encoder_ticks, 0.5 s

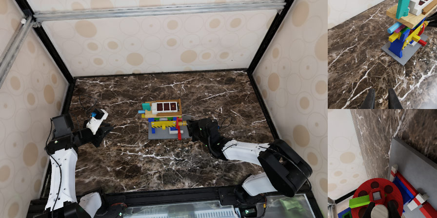R joints 35 83 27 26 9 108, 332 -108 92, 79 36 -50, -54 1 -84, 15. L joints 16 62 47 -40 50 48, 278 253 201, 57 -63 -53, -74 -67 0, 19. Camera -113 46 927, 54 -4 -84, -7 -100 0
2444,2997,2360,2343,2148,3274,15,2230,2754,2586,1589,2617,2591,19

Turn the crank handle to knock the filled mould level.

2419,3024,2414,2355,2118,3254,13,2230,2754,2586,1589,2617,2591,19
